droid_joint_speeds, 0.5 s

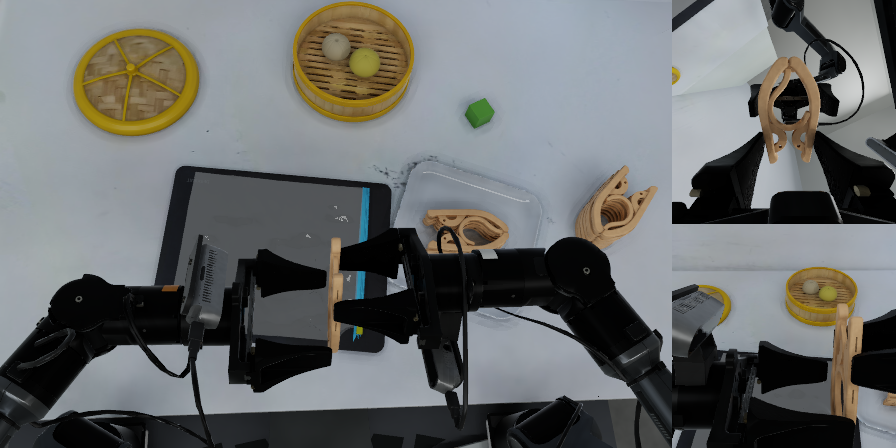R joints 26 61 -51 89 63 114, 142 -15 353, 0 100 1, -86 0 50, 63. L joints -31 57 -40 -95 61 75, 120 13 325, -1 -100 -3, 86 1 -50, 94. Camera 3 26 901, 34 -6 -94, -3 -100 5

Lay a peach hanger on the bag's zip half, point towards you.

[0.00, 0.00, 0.00, 0.00, 0.01, 0.00, 0.43, -0.08, 0.07, 0.00, -0.07, -0.06, 0.08, 0.09]
